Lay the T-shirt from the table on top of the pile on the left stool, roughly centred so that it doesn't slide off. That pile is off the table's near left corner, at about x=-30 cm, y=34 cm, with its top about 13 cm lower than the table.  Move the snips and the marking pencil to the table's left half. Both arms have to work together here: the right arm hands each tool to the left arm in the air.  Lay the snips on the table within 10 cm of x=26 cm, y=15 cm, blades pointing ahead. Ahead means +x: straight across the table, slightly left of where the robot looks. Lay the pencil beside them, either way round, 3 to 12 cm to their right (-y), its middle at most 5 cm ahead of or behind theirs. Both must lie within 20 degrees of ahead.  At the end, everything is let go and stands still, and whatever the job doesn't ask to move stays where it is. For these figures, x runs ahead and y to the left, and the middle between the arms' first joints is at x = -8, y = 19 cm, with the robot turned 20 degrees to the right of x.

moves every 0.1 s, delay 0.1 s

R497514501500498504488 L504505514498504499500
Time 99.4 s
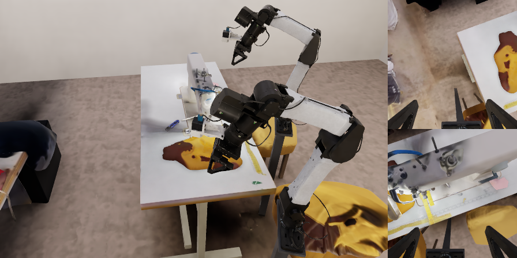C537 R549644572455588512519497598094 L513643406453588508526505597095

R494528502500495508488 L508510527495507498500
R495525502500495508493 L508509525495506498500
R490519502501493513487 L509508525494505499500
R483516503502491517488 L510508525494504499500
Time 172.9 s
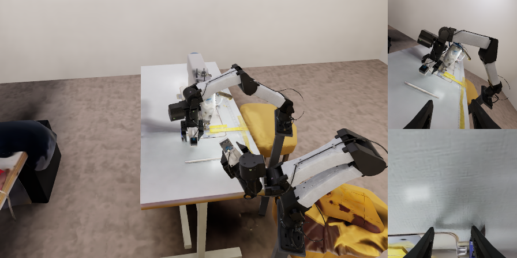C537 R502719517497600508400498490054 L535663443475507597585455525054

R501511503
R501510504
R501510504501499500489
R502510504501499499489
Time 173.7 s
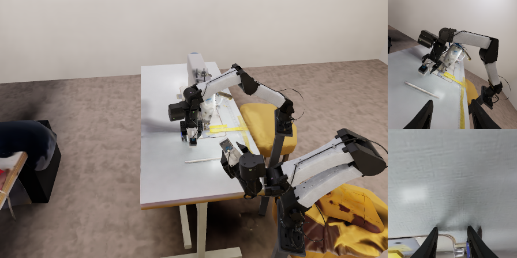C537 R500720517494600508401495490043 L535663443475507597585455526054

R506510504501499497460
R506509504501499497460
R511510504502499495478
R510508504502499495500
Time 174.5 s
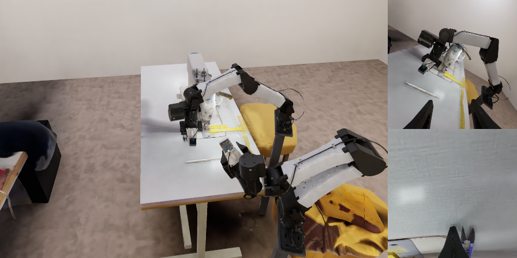C537 R499720517492599508401493489000 L535663443475507597585455526054

R510508503501500495500
R510508503501500495500
R510508503501500495500
R510508504501500495500
R510508504501500495500
R510508504502500495500
R510508504501500495500
R510508504501500495500
R510508504501500495500
R510508504501500495500
R510508504501500495500
R508496503501501495500
R505484503502501495500
R499478504505497498500
R488473504507493504500
R486474508512489506517
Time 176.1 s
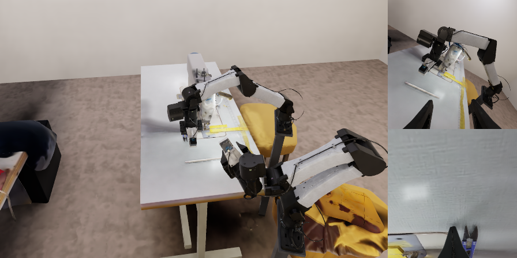C537 R500718518497599510401498488000 L535663443475507597585455526054

R485478510516486507517
R487483511519484506531
R490485510520483505519
R490483508519483506529
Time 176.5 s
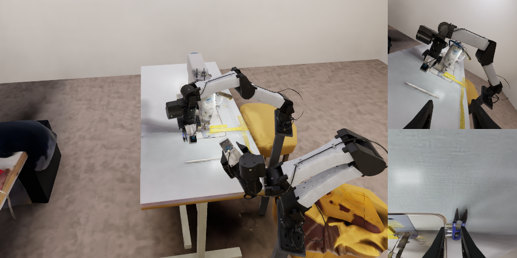C537 R496714522491597522403497476029 L535663443475507597585455526054

R489481508518485506519
R489480507516487506518
R489480506514489506508
R490482503510492505505
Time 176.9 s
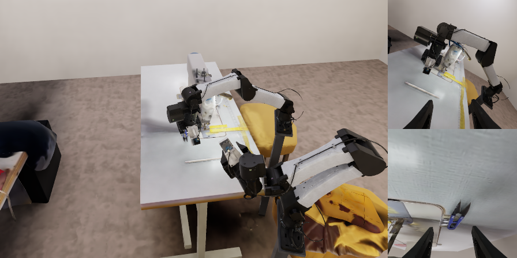C537 R495712524486592536408501462058 L535663443475507597585455526054

R492484500506495505500
R492486499503497505500
R493487498502498505500
R494488497501498505500
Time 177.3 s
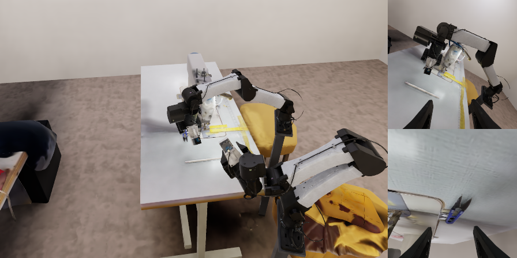C537 R494711526484590540409502458060 L535663443475507597585455526054

R494488497501498505500
R494489496501499504500
R495488496500499504500
R496489497500500504500
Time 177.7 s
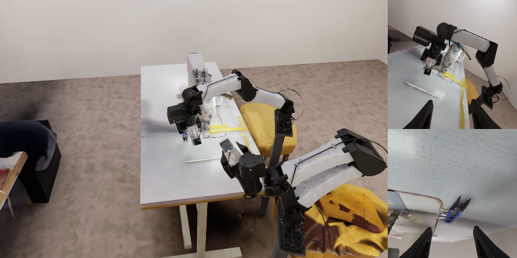C537 R493710525482589541410501457060 L535663443475507597585455526054

R499495500
R499496501
R500495501
R500495500
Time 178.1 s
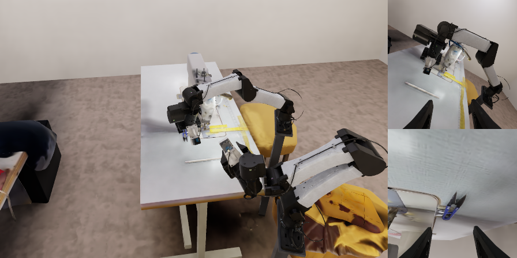C537 R493709525480589542410501456060 L535663443475507597585455526054

R500495500
R499495500
R500496500
R500497500
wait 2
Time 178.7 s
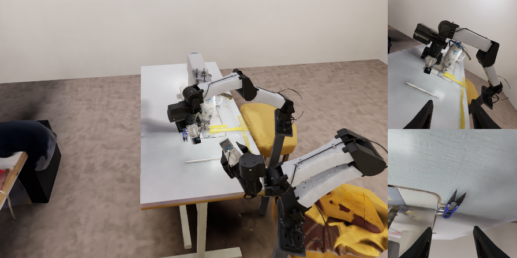C537 R493708525480589541410500456060 L535663443475507597585455526054

hold
hold
R497509506499501499494
R496516511498502499494
R496518511
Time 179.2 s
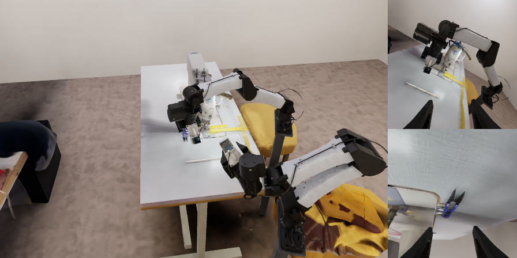C537 R492708525479589541410499457057 L535663443475507597585455526054

R497521511
R495516507
R496515503
R496512501
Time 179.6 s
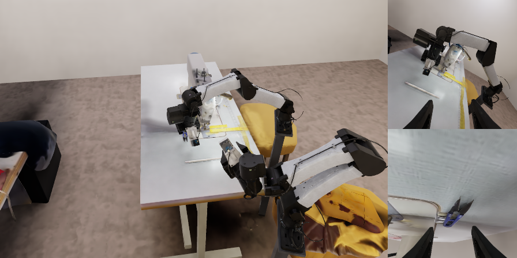C537 R492714528481589542409500459055 L535663443475507597585455526054

R496509501
R497508502
R498509502
R499511502
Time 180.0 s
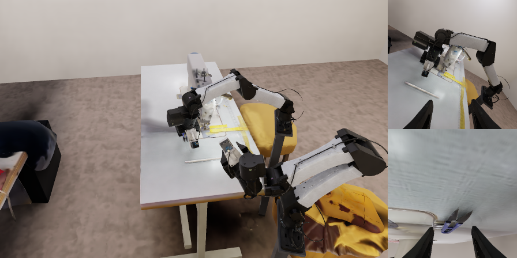C537 R492717528480589542409499459055 L535663443475507597585455526054

R498508502
R498506502
R499505502
R500505502498500498488
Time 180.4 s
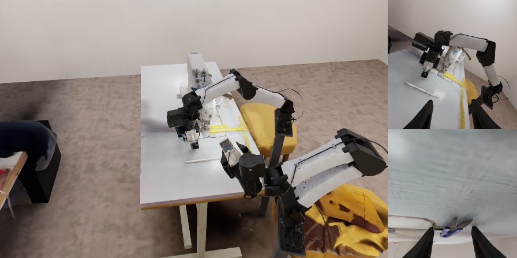C537 R491719528480589541409498459055 L535663443475507597585455526054

R500505502498500498488
R500505502498500498493
R500505502
R500504502
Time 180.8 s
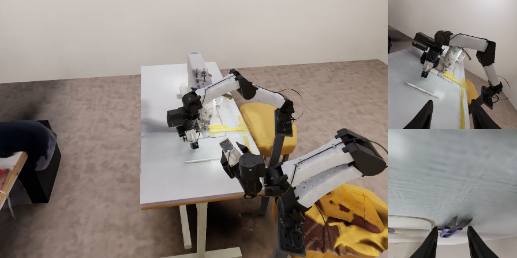C537 R491719528480589541409498459043 L535663443475507597585455526054

R500504502
R501504501500500499460
R501504501501500499460
R502504499501499499477
